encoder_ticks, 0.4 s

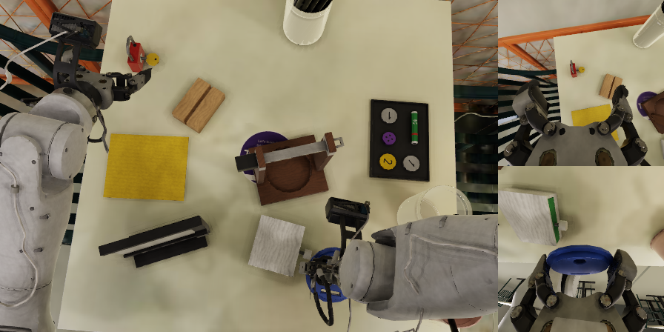R joints 42 -75 -75 -134 95 16 -10, 218 -172 85, 1 11 -99, -11 -99 -11, 110. L joints 70 -77 -85 -105 73 1 -61, 553 244 195, 80 -11 -59, -15 -99 -1, 120. Camera 215 -20 915, 23 2 -97, 7 -100 0
2531,1200,1192,529,3132,2229,1939,110,2848,1177,1083,848,2884,2054,1354,120

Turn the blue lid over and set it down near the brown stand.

2581,1218,1205,525,3087,2233,1913,69,2848,1177,1083,848,2884,2054,1354,120
